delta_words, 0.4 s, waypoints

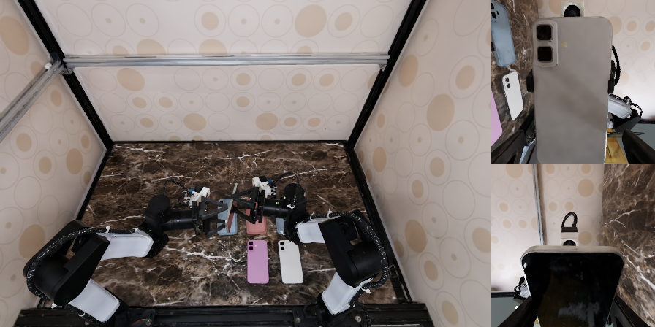R -25 705 426, -99 2 15, 2 100 -2, 71. L -61 701 378, 99 2 12, 2 -100 1, 94. Camera 900, 1 77 64, 100 -1 0

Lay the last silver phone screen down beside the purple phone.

R right 0 close 19 L right 15 up 1 away 6 ccw 6 open 1
